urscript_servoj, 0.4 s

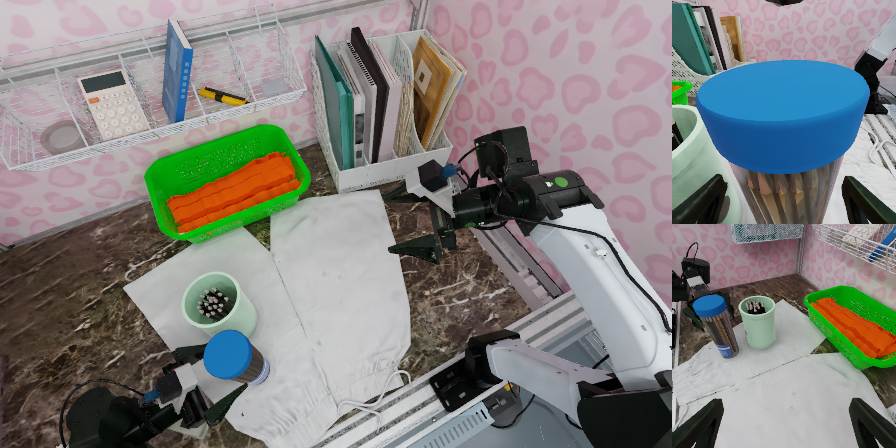R joints -14 63 64 -59 -66 -57, 253 -207 290, 42 84 -36, 90 -44 1, 93. L joints -5 78 9 52 75 20, 204 121 130, 16 -98 -8, -99 -15 -6, 85. Camera 39 0 744, 47 -23 -85, -44 -90 0
servoj([-0.2424, 1.1013, 1.1237, -1.0226, -1.1452, -0.9886]) # right
rq_move(0) # right
servoj([-0.0883, 1.3587, 0.1506, 0.9086, 1.3088, 0.3541]) # left
rq_move(23) # left

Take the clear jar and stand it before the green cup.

servoj([-0.2453, 1.1028, 1.1021, -1.0549, -1.0864, -1.0039]) # right
servoj([0.0869, 0.8020, 0.4398, -0.1847, 1.2378, 0.7494]) # left
rq_move(24) # left
